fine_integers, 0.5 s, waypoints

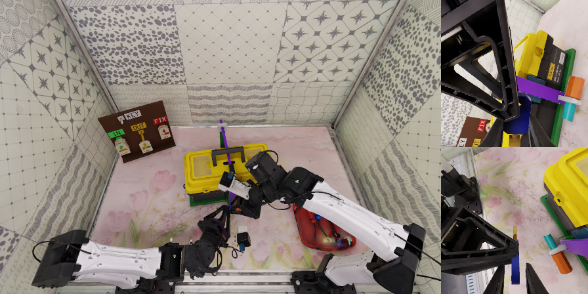R 172 1 243, 1 65 -76, 94 -27 -21, 24. L 164 28 224, 89 -43 -14, -30 -33 -89, 28. Camera -107 29 895, 62 2 -78, 0 -100 -2
17185,142,24316,-20651,-14378,-5475,2422,16427,2822,22430,-14730,14864,-17159,2750

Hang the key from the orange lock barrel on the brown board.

17016,-3260,28144,-20691,-14326,-5483,2378,16432,2806,22434,-14752,14854,-17159,0
